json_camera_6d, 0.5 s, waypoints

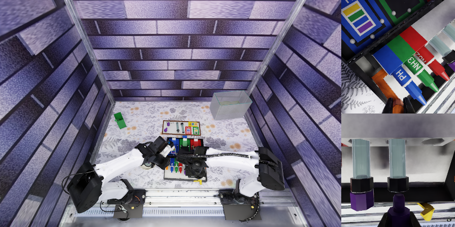R 127 345 767, 1 68 73, 100 4 -5, 22. L -21 292 805, 44 52 73, 72 28 -63, 14. Camera 886, 0 -65 -76
{"right": {"position": [0.127, 0.345, 0.767], "rotation": [0.061, -0.732, 0.678, 0.998, 0.041, -0.047], "gripper": 0.022}, "left": {"position": [-0.021, 0.292, 0.805], "rotation": [0.530, -0.811, 0.249, 0.723, 0.278, -0.633], "gripper": 0.014}}

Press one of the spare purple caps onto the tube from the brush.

{"right": {"position": [0.127, 0.341, 0.774], "rotation": [0.062, -0.734, 0.677, 0.998, 0.041, -0.046], "gripper": 0.011}, "left": {"position": [-0.021, 0.292, 0.805], "rotation": [0.530, -0.811, 0.249, 0.723, 0.278, -0.633], "gripper": 0.000}}
